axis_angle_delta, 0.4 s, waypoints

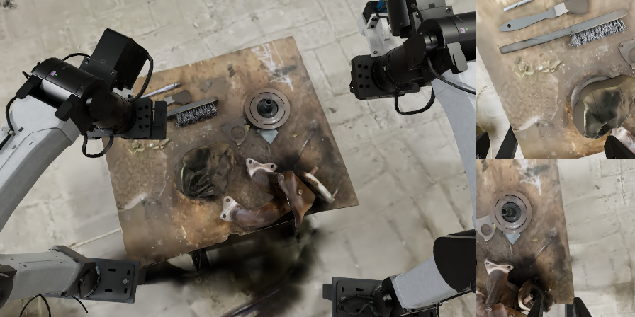R 364 -196 247, 26 14 -96, 22 -97 -9, 26. L 278 204 191, 21 -4 -98, 6 -100 5, 93. Camera 30 5 844, 29 1 -96, 7 -100 1

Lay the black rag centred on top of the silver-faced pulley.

right position: 0.0 0.0 0.0; gripper: 2.6
left position: 2.0 4.5 4.1; rotation: -0.48 -0.68 -0.55 5.9; gripper: 9.5
